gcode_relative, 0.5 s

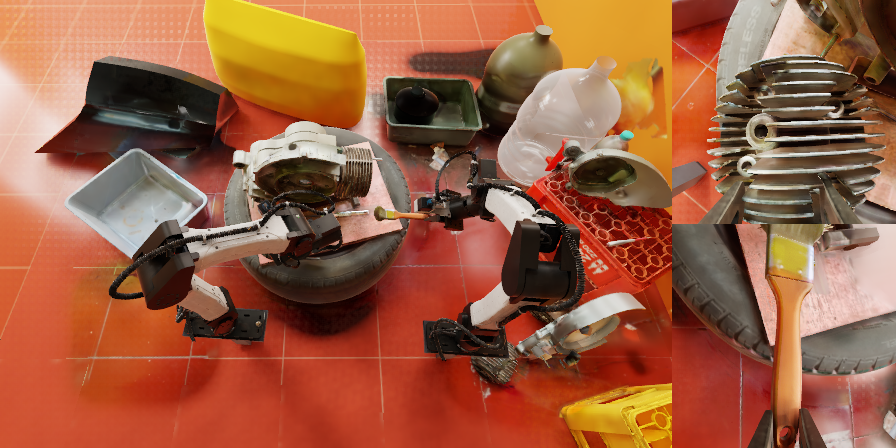R 310 -216 307, 17 58 -79, 97 4 24, 17. L 197 176 332, 42 36 -83, 66 -75 1, 47. Camera -177 8 1176, 46 3 -89, 7 -100 0

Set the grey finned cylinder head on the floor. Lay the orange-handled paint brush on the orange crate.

T1 G91 G1 X-32.8 Y-61.7 Z18.9 A0.6 B0.1 C-11.2 S0.0
T2 G91 G1 X-13.9 Y-45.2 Z6.1 A0.6 B-0.4 C-12.7 S3.4
